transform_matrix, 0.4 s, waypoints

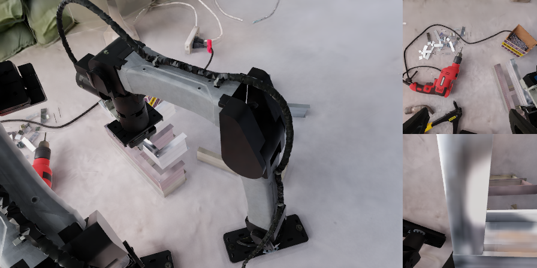R 245 75 170, -1 1 -100, 49 -87 -2, 13. L 254 265 362, 54 13 -83, 22 -98 0, 93. Camera -123 31 712, 55 -15 -82, -26 -96 0
right matrix: 0.874 0.485 -0.005 0.245 0.486 -0.874 0.014 0.075 0.002 -0.015 -1.000 0.170; gripper: 0.013
left matrix: 0.811 0.221 0.542 0.254 0.181 -0.975 0.127 0.265 0.556 -0.005 -0.831 0.362; gripper: 0.093

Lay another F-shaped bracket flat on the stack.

right matrix: 0.874 0.486 0.012 0.249 0.486 -0.874 0.022 0.090 0.021 -0.013 -1.000 0.158; gripper: 0.000
left matrix: 0.812 0.222 0.541 0.254 0.181 -0.975 0.127 0.265 0.555 -0.005 -0.832 0.363
